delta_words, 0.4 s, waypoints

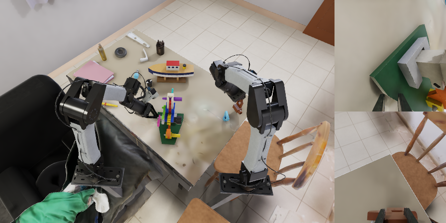R 350 750 553, 70 71 14, 33 -15 -93, 23. L -63 833 490, 73 67 -10, 56 -67 -48, 17. Camera 857, 0 85 53, 100 1 0

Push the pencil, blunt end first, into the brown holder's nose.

R left 46 up 61 away 18 tipnear 2 ccw 16 tipright 1 close 23 L left 38 up 30 away 53 tipaway 18 cw 6 tipleft 7 open 27
